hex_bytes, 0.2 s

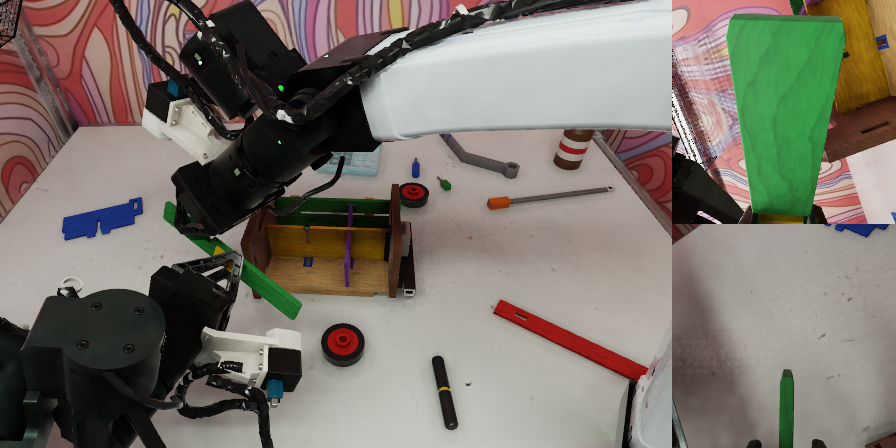R -160 311 350, -69 70 20, 49 24 84, 21. L -119 340 304, 32 18 93, -37 93 -5, 23. Camera 495, -2 68 74, 100 3 0

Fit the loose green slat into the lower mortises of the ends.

7FF7FD7F7800800800C428058008007FE80A805FFF
